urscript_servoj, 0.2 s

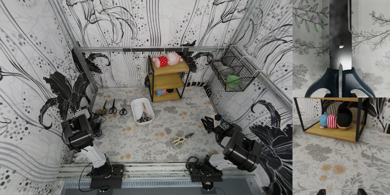R joints -42 82 15 40 -69 -25, 293 -362 133, 87 47 -16, 48 -88 -2, 35. L joints 27 103 61 -54 1 25, 246 432 37, -8 -4 -100, 3 -100 4, 16. Camera -128 62 893, 64 -1 -77, -1 -100 -1
servoj([-0.7356, 1.4356, 0.2635, 0.6905, -1.2007, -0.4326]) # right
rq_move(153) # right
servoj([0.4663, 1.8015, 1.0668, -0.9418, 0.0166, 0.4400]) # left
rq_move(208) # left

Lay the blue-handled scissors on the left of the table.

rq_move(152) # right
servoj([0.4964, 1.8104, 1.0363, -0.8350, 0.0037, 0.4874]) # left
rq_move(255) # left
